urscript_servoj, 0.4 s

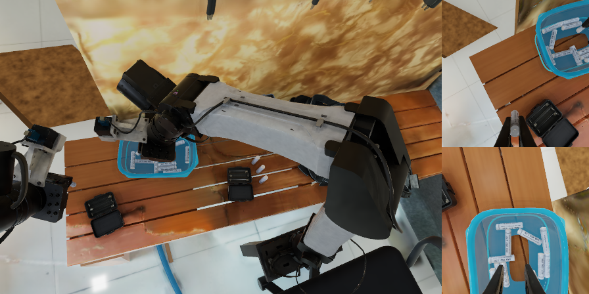R joints 38 109 80 -42 -10 -33, 318 -23 78, 14 34 -93, 95 -30 3, 25. L joints -29 75 46 -28 3 1, 280 143 104, 45 -31 -84, -53 -85 2, 10. Camera 89 -30 615, 32 -26 -91, -32 -93 16
servoj([0.6649, 1.8984, 1.3958, -0.7376, -0.1801, -0.5796]) # right
rq_move(189) # right
servoj([-0.5089, 1.3101, 0.7963, -0.4902, 0.0508, 0.0245]) # left
rq_move(229) # left

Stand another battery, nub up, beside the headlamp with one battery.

servoj([0.6757, 1.9157, 1.3931, -0.7482, -0.1758, -0.5641]) # right
rq_move(188) # right
servoj([-0.5039, 1.3107, 0.7795, -0.5286, 0.0441, 0.0467]) # left
rq_move(239) # left
